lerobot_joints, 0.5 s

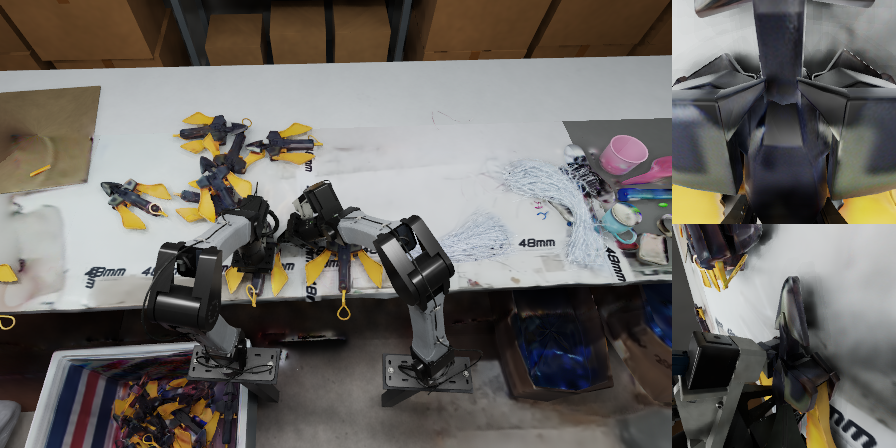R joints 38 114 69 -5 -39 53, 305 146 66, 0 80 -60, 0 -60 -80, 0. L joints -7 90 48 -49 0 -6, 237 201 17, -2 -1 -100, -1 -100 1, 35. Camera -154 -6 969, 49 1 -87, 4 -100 1
{"right_j1.pos": 38.3, "right_j2.pos": 114.4, "right_j3.pos": 68.8, "right_j4.pos": -5.4, "right_j5.pos": -38.8, "right_j6.pos": 52.6, "right_grip.pos": 0, "left_j1.pos": -6.6, "left_j2.pos": 90.1, "left_j3.pos": 47.9, "left_j4.pos": -48.7, "left_j5.pos": 0.5, "left_j6.pos": -6.2, "left_grip.pos": 38}

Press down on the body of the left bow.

{"right_j1.pos": 40.6, "right_j2.pos": 119.4, "right_j3.pos": 68.0, "right_j4.pos": 1.2, "right_j5.pos": -37.2, "right_j6.pos": 55.2, "right_grip.pos": 0, "left_j1.pos": -6.4, "left_j2.pos": 90.3, "left_j3.pos": 47.6, "left_j4.pos": -48.5, "left_j5.pos": 0.2, "left_j6.pos": -6.3, "left_grip.pos": 0}
